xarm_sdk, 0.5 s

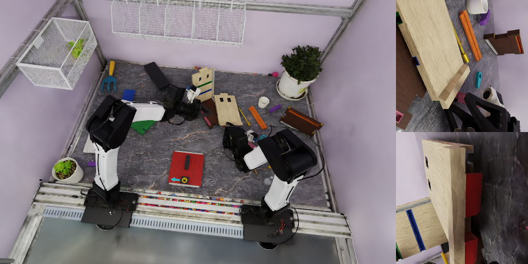R 363 -136 44, 87 24 -42, -44 4 -90, 38. L 393 -40 107, 23 -87 -44, -15 -48 87, 0. Camera -160 -30 888, 50 3 -87, 10 -100 2
right.set_servo_cartesian([362.7, -136.4, 44.0, -115.3, 7.9, -78.5])
right.set_gripper_position(359)
left.set_servo_cartesian([392.8, -39.6, 106.7, 116.9, -14.0, 8.0])
left.set_gripper_position(0)

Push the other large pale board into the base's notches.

right.set_servo_cartesian([380.6, -131.6, 36.2, -114.7, 7.8, -78.1])
right.set_gripper_position(361)
left.set_servo_cartesian([392.7, -39.6, 106.7, 116.9, -14.0, 7.9])
